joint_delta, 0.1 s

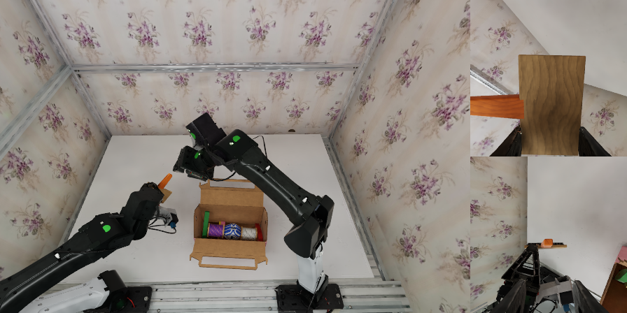R joints 47 109 123 -63 -18 55, 285 89 315, 20 66 -72, 7 -74 -67, 48. L joints -45 53 45 -34 -46 102, 264 211 234, 88 14 -46, -43 64 -64, 53. Camera -141 -57 885, 65 -1 -76, -1 -100 1

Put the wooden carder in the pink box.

R501509513514500503499 L498494499523486509460
